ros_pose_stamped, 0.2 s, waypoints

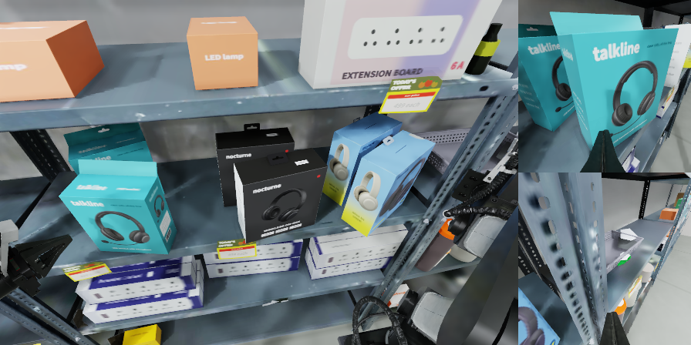R 216 -579 203, 63 -75 -19, -77 -64 0, 0. L 276 312 111, 70 -71 -4, -71 -70 -5, 0. Camera -81 -36 547, 75 -13 -65, -17 -99 0
right_pose: {position: {x: 0.2156, y: -0.5785, z: 0.2027}, orientation: {x: 0.698, y: -0.327, z: 0.578, w: 0.268}}
right_gripper: {position: 0.0000}
left_pose: {position: {x: 0.2757, y: 0.3116, z: 0.1113}, orientation: {x: 0.657, y: -0.294, z: 0.646, w: 0.252}}
left_gripper: {position: 0.0000}

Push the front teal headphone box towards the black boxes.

right_pose: {position: {x: 0.2155, y: -0.5785, z: 0.2026}, orientation: {x: 0.698, y: -0.327, z: 0.578, w: 0.267}}
left_pose: {position: {x: 0.2702, y: 0.3075, z: 0.1031}, orientation: {x: 0.658, y: -0.289, z: 0.633, w: 0.287}}
